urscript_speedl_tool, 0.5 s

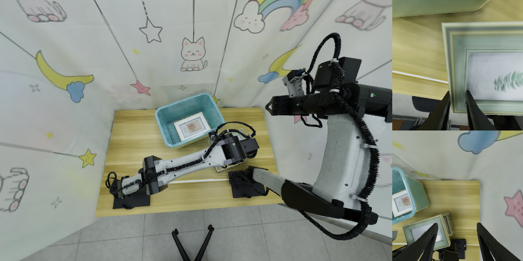R 340 412 251, -2 89 46, 100 0 5, 67. L 130 583 67, 4 100 2, 94 -5 35, 27. Camera 722, 4 94 33, 100 -4 0

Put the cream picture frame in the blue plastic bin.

speedl(in_tool([0.000, 0.000, 0.000, 0.00, 0.00, 0.00]), a=5) # right
rq_move(71) # right
speedl(in_tool([0.074, -0.033, -0.115, -0.23, 0.03, -0.03]), a=5) # left
rq_move(255) # left
